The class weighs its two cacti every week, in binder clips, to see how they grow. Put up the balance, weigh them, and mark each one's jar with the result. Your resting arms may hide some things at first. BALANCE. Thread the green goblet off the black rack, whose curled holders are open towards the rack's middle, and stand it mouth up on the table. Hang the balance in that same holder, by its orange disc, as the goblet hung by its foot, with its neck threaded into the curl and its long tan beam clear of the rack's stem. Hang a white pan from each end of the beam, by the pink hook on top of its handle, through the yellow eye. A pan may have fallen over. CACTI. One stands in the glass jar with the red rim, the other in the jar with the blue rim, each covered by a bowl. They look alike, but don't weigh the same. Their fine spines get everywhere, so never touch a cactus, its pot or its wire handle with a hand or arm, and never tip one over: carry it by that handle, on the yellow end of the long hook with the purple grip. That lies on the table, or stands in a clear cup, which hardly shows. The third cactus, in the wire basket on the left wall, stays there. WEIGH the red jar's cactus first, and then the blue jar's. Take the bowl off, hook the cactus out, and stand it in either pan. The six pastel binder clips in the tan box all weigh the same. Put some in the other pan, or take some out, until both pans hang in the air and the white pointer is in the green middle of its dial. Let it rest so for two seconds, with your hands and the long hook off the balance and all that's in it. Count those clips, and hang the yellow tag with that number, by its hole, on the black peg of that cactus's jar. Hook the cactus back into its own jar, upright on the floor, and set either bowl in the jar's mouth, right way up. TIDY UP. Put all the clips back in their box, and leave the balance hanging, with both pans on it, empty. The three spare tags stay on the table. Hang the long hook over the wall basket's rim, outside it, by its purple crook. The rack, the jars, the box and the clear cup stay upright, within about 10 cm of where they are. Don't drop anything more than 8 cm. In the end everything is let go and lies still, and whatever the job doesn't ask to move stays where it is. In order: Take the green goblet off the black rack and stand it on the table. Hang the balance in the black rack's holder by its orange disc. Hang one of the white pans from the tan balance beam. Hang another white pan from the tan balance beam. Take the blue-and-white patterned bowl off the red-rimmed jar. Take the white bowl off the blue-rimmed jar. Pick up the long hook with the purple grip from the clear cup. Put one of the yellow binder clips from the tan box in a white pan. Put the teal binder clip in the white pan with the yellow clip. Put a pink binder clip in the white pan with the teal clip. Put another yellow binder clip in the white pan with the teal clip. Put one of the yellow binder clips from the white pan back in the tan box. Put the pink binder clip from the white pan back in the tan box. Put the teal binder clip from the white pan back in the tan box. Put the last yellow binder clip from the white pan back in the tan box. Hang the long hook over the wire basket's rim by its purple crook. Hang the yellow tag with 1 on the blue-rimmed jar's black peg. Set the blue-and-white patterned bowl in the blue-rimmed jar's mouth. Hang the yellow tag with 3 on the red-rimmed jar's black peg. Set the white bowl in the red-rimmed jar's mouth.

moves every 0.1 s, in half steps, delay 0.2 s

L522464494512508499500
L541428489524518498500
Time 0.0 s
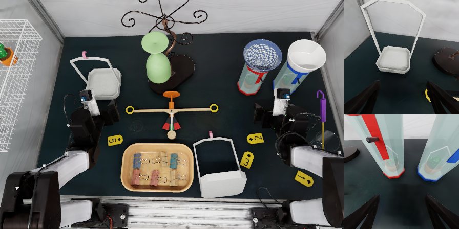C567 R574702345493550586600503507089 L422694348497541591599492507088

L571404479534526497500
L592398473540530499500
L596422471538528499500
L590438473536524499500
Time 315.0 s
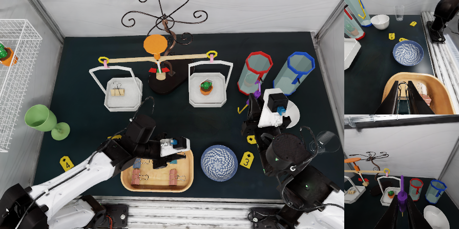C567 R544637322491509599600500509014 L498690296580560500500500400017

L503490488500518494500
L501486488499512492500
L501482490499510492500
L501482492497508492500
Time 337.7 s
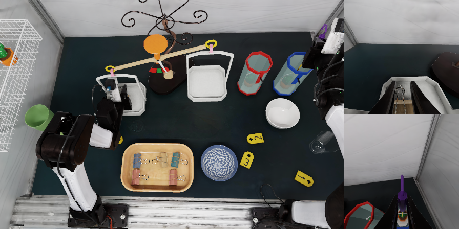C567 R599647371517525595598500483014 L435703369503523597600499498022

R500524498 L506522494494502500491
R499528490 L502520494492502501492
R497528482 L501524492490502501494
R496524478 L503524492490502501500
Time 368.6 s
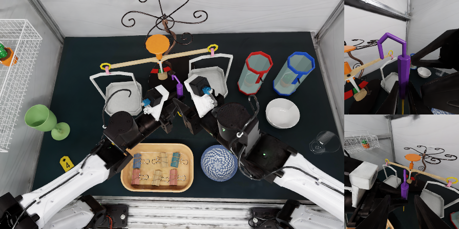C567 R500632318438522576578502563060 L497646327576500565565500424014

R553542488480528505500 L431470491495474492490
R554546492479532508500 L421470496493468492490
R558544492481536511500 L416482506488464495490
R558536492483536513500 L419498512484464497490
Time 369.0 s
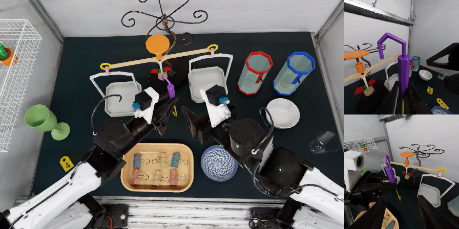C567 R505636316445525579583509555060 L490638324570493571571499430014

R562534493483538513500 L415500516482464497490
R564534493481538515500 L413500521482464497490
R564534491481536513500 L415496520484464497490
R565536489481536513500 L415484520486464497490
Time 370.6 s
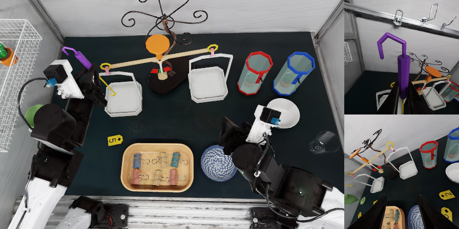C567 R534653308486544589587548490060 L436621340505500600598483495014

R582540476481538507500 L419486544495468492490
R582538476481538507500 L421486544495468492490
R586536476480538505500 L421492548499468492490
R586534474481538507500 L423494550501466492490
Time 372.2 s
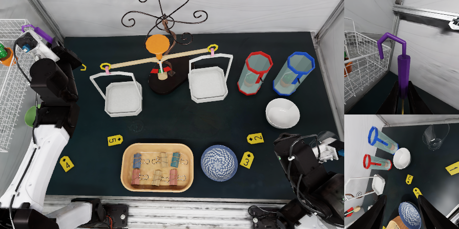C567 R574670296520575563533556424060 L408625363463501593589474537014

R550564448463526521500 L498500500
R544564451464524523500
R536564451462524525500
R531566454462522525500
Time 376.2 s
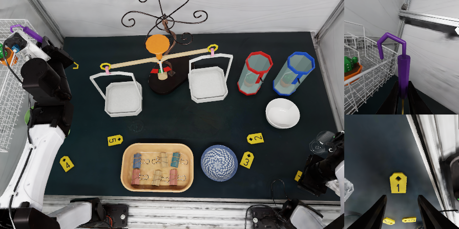C567 R597711279498600498448497415060 L401625362459501591588473540014

R509518513506504498500 L489504483
R507518512506502498500 L495502484
R507518512506502498500 L503500488
R507518510 L507500489
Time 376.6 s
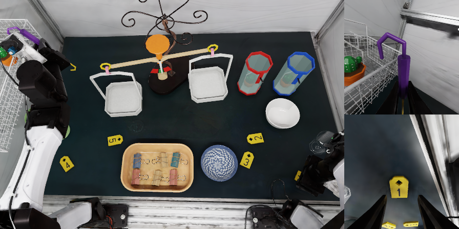C567 R597713279498600498447498415060 L399625361459501591588473540014

R507518512 L507500489
R507512512 L505500490
R507508512 L505498490
R505504512 L503498492
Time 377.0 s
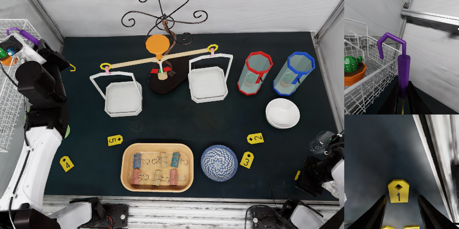C567 R597716279498600499447498415060 L399626361460501592588473539014

R505502510 L502500496
R503502508 L502506500
R503502508 L500510502
R502502506 L500508502
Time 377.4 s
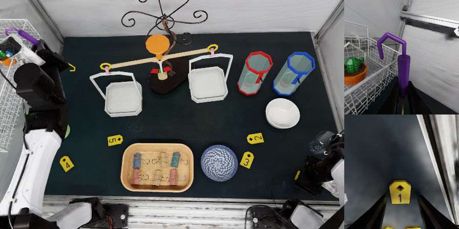C567 R598716280499600499447499415060 L400624360461500592588473538014

R500502504
hold
hold
hold
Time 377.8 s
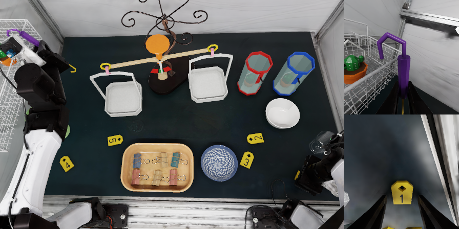C567 R598716280500600500447500416060 L400625360461501592588473538014

hold
R498502500
R498504500
hold
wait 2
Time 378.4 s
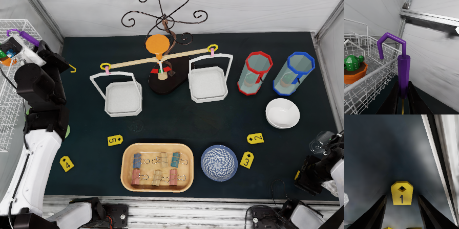C567 R598717280499600500446500416060 L400625360461501592588473538014

hold
R500500502500500500494
R500500502500500500494
R500500500500500500488
R500500500500500500488
R500500500500500500488
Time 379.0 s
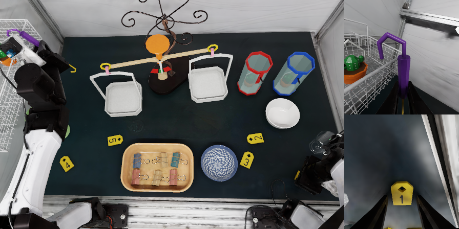C567 R598717280499600500446500416051 L400625360461501592588473538014

R500500500500500500488
R500500500500500500488
R500500500500500500488
R500500500500500500490
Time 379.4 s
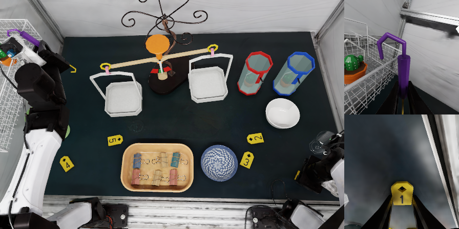C567 R598717280499600500446500416035 L400626360461501592588473538014

R500500500500500500494
R500500500500500500494
R500500500500500500494
R500500500500500500504
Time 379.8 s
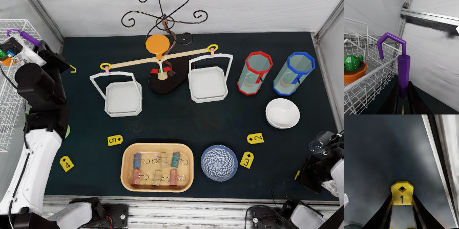C567 R598717280499600500446500416035 L400626360461501592588473538014

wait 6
R500478500 L496500496
R500456500 L492502495
R500440500502496498500 L485504493
R502432504504492494500 L483506491
R500440500505482488500 L489504491
R498448494505472482500 L497500492
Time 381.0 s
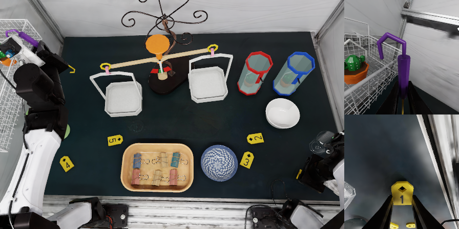C567 R599711281501600503446503416035 L398626359460502592588473539014

R500458494504468478500 L504502494
R506466496504470476500 L504506494
R508472497502472476500 L504510496
R510476497502474476500 L506510496
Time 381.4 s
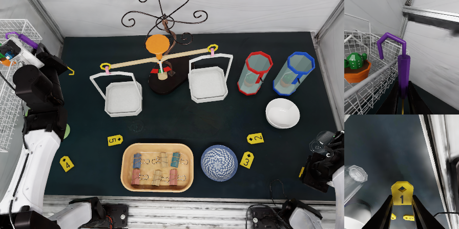C567 R598705282508599508457511410035 L397629359460503592588473539014

R510474499504468472500 L506508496
R510472501508462467500 L506510498
R508470503507460463500 L504512498
R510468505507460463500 L506512498
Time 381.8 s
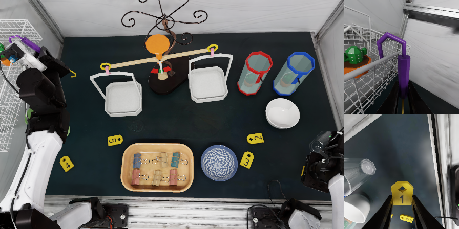C567 R598701283518597515472520406035 L397632359460503592588473539014

R511472507506466467500 L506516500
R512476505504470470500 L508516501
R511478507504474472500 L508518501
R511476509506476473500 L506516502
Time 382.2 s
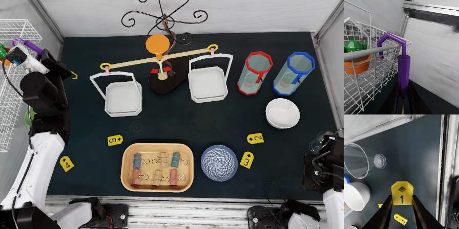C567 R598697284528593524493527404035 L398634359460502592588473539014

R509470517508472469500 L504520500
R510464523511466465500 L504526502
R507458536515462461500 L504526502
R509452541517460459500 L504526502
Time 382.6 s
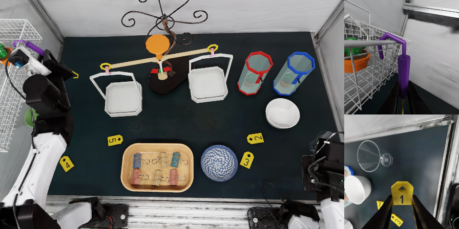C567 R597694286534588533513531406035 L398634359461498592589472537014

R506448552519460456500 L502526500494498498490
R506444560521462456500 L502526500492498499490
R503444570521462456500 L502526500492498499490
R504442578523462458500 L500526502492498499490
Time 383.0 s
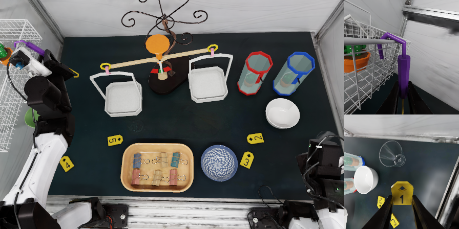C567 R595690291539581545535532412035 L398634359461497592588472537014

R503442590525462458500 L500524502492500499490
R499444598525460458500 L500524502492500499490
R498446604527458458500 L500524502492500499490
R496444609529458458500 L500524502492500499490
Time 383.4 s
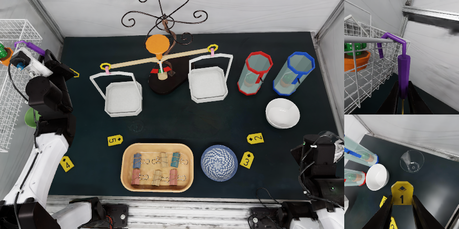C567 R594685302541570559559529425035 L399634359460497592588472537014

R496444607531456460500 L500524502492500499490
R496444607533456461500 L500524502492500499490
R496446603533454463500 L498524502492500499490
R495446601535452463500 L500522502492500499490
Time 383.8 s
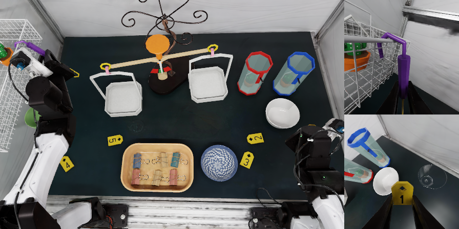C567 R594685313539561569575522438035 L399634359460497592588472537014

R495446597537448463500 L500520500492500499490
R493446595537446463500 L500520500492500499490
R492438585538450465500 L498520500492500499490
R488436575538456469500 L498520500492500499490
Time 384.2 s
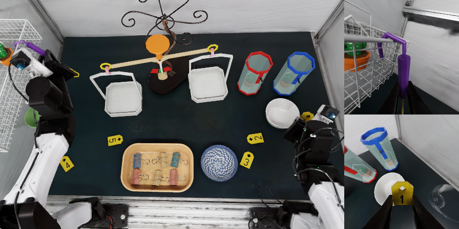C567 R595687324531553579589514456035 L399634359460496592588471537014

R489436565536460471500 L500520502492500499490
R490442559534464473500 L500520500492500499490
R494450559530470476500 L500518500492500499490
R494454557529474480500 L500520500492500499490
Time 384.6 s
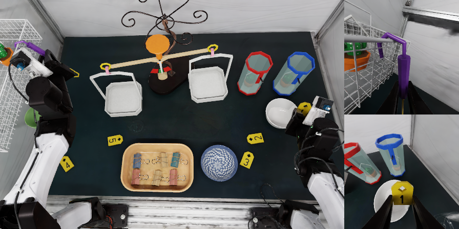C567 R595686332521544587596507473035 L399634359460496592588471537014

R494454553527478482500 L500520500492500499490
R497450546525484486500 L500518502492500499490
R499444544525490488500 L500518502492500499490
R501444542525494490500 L500518500492500499490
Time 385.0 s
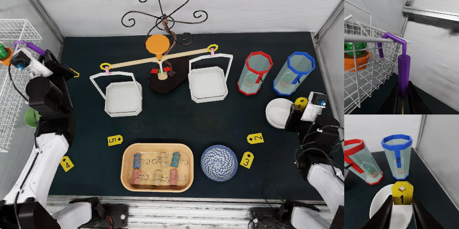C567 R595689337515542590598503483035 L399634359460496592588472537014

R503440540523496490500 L500518500492500499490
R505442540523496492500 L500518500492500499490
R505444540523496492500 L500518500492500499490
R505448540521496492500 L500518500492500499490
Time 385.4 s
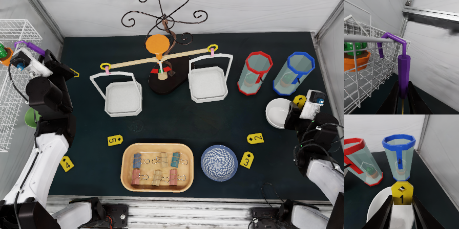C567 R595689339514541590599502484035 L399634359460497592588472537014

R503448534521496492500 L500518502492500499490
R502442528521496492500 L500520502492500499490
R502442526521496492500 L500518500492500499490
R500444524519496493500 L500518500492500499490
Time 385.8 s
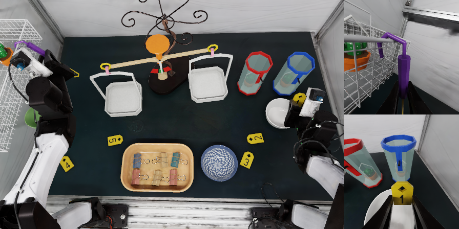C567 R595690341514540591599502484035 L399634359460497592588472537014

R500444524519496493500 L500520502492500499490
R502444524520498495500 L500520502492500499490
R501450520518498495500 L500518500492500499490
R501466512514498497500 L500518500492500499490
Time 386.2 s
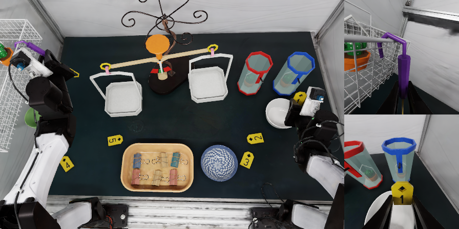C567 R596687343514537592599501484035 L399634359460497592588472537014

R498482504508498497500 L500520502492500499490
R498490502 L500520502492500499490
R500498500 L500518500492500499490
R500500498 L500518502492500499490
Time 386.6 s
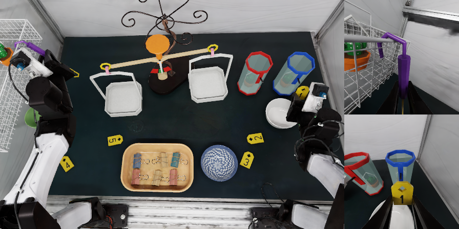C567 R596683344514531594599500485035 L399634359460497592588472537014

L500520502492500499490
R498504502 L500512500492500499490
R496508504 L500504500492500499490
R497512508 L500504500492500499490
R497514512 L500504502494500498490
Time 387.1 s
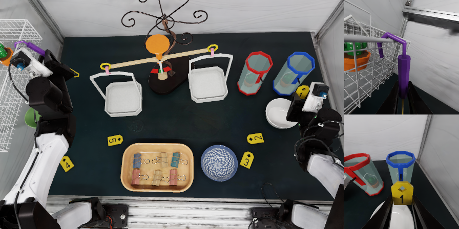C567 R596682345514530594599500486035 L399634359460497592588472538014

R499520516 L500504502496500498517
R499516518 L500504502496500500517
R499514518 L500502502496500500514
R499512518 L500442500518500503500
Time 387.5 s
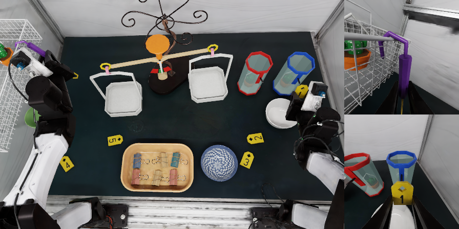C567 R595684346513531594599500486035 L399643359460509591588475541029

R501514518 L500394498536502505500
R501516518 L500388500538500505500
R499514512 L505394490536500505500
R499512508 L509412481532500504500
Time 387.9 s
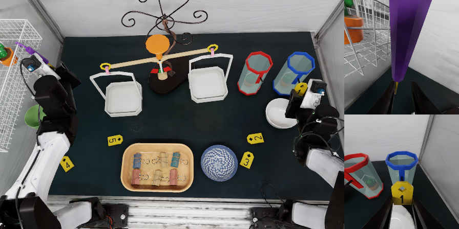C567 R596684349513530594599500486035 L399647359460515590587477543030

R498510504 L512440473524500504500
R500510504 L512464471516500503500
R500512504 L514484467510500501500
R500512504 L516494467508498501500
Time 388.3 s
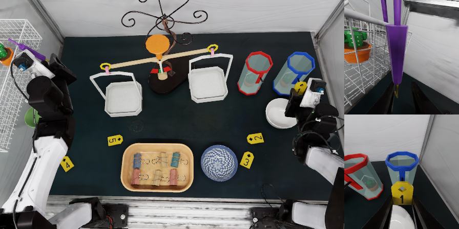C567 R596684349513530595599500487035 L400636356460504592588473539030

R500512502 L514500471506498502500
R500508500 L512504475
L506506479
L507508481
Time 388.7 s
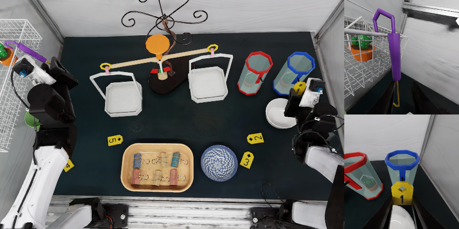C567 R595686350513531594599500486035 L403635351461502592588473538030

L507508483
L509508483
L509508483
L505508488
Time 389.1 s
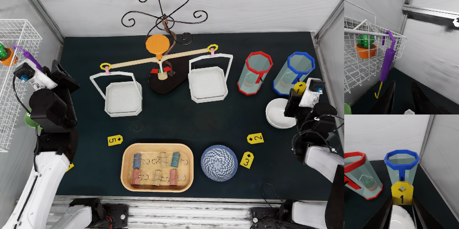C567 R596686350514531594599500486035 L405635348461502592588473538030

L499508492
L498510498
L498510500
L498510500
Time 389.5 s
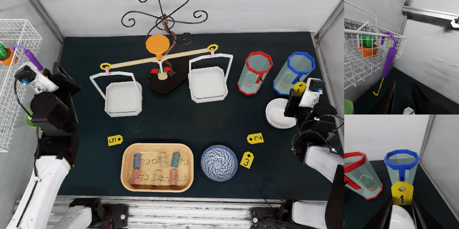C567 R596686350513531594599500486035 L406634347460502592588472539030

L500510500
L500504500
L500496500
L500490500
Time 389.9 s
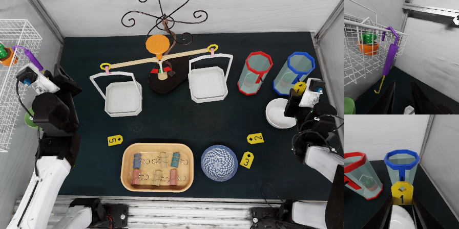C567 R596686350513531594599500486035 L406637346460503592588473539030

L500494502
hold
hold
L500504502
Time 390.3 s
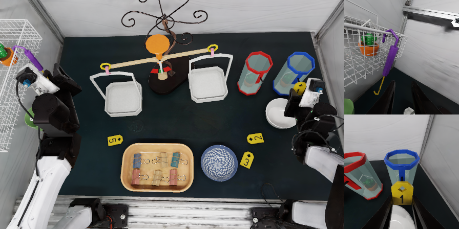C567 R596686350513531594599500486035 L406635346460500592588472539030

L500506502
L500506502
L500506502
L500504500
hold
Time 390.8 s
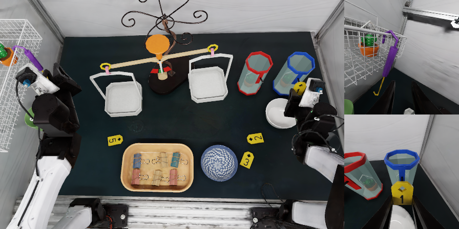C567 R596686350513531594599500486035 L406635347460500592588472539030

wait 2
R500504504 L502510474484508503500
R501506510 L504518448470518506500
R501506516 L506522421462524507500
R503500520 L509526411458528507500
